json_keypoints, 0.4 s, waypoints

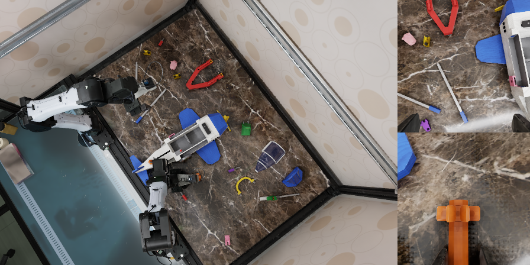R 217 -142 16, 58 -34 -74, -50 -86 0, 30. L 267 212 281, 49 -12 -86, -23 -97 1, 85. Camera 262 -157 1346, 9 12 -99, 81 -59 0
{"right": {"points": [147.2, -101.9, 105.0, 229.7, -120.5, 16.2, 204.4, -163.9, 16.0]}, "left": {"points": [207.5, 226.2, 384.8, 254.6, 160.4, 281.8, 278.7, 262.7, 281.1]}}

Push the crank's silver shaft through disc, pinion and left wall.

{"right": {"points": [141.7, -134.9, 177.8, 223.4, -140.8, 86.4, 203.4, -187.7, 85.8]}, "left": {"points": [206.8, 122.4, 330.9, 241.1, 65.9, 220.9, 267.3, 152.8, 221.9]}}
